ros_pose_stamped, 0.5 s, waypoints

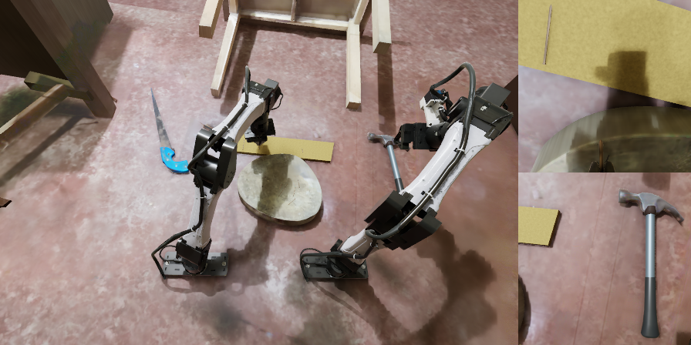R 281 -391 310, 49 1 -87, 1 -100 -1, 92. L 400 31 113, 5 -2 -100, 18 -98 3, 1. Camera -162 40 915, 48 -1 -88, 2 -100 2
right_pose: {position: {x: 0.2811, y: -0.3912, z: 0.3098}, orientation: {x: -0.968, y: -0.005, z: -0.251, w: 0.005}}
right_gripper: {position: 0.0918}
left_pose: {position: {x: 0.4002, y: 0.0315, z: 0.1128}, orientation: {x: 0.995, y: 0.093, z: 0.025, w: 0.010}}
left_gripper: {position: 0.0013}

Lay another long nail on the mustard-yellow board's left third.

right_pose: {position: {x: 0.2812, y: -0.3913, z: 0.3101}, orientation: {x: -0.968, y: -0.005, z: -0.251, w: 0.004}}
left_pose: {position: {x: 0.4570, y: 0.0592, z: 0.0760}, orientation: {x: 1.000, y: 0.017, z: 0.018, w: -0.004}}
left_gripper: {position: 0.0000}
